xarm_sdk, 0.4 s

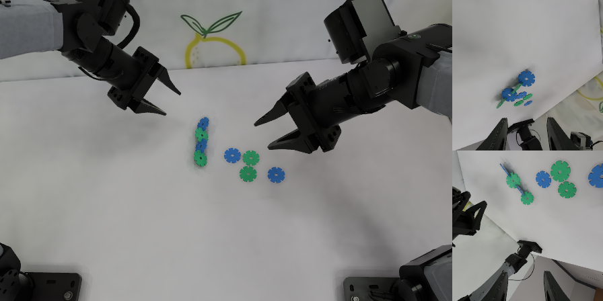R 218 -85 163, -3 73 -68, -63 -54 -55, 39. L 328 87 94, 0 -61 -79, 69 -57 45, 44. Camera -68 -29 640, 47 1 -88, 1 -100 -1
right.set_servo_cartesian([218.2, -85.3, 163.3, -141.1, 28.4, -28.4])
right.set_gripper_position(361)
left.set_servo_cartesian([327.5, 87.0, 93.6, 150.5, 25.0, 37.2])
left.set_gripper_position(401)

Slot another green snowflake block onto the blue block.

finish()
